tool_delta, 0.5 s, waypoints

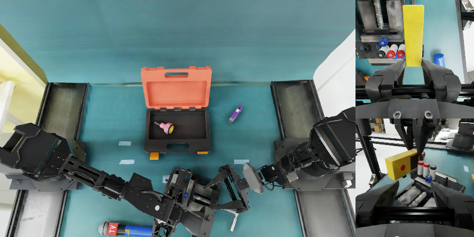R 95 767 74, -94 11 -33, -33 1 94, 59. L -32 747 27, 3 100 0, -35 2 -94, 29. Camera 873, -2 91 42, 100 2 0

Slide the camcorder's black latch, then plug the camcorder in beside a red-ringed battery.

R500500500500500500501 L499500510500500499471
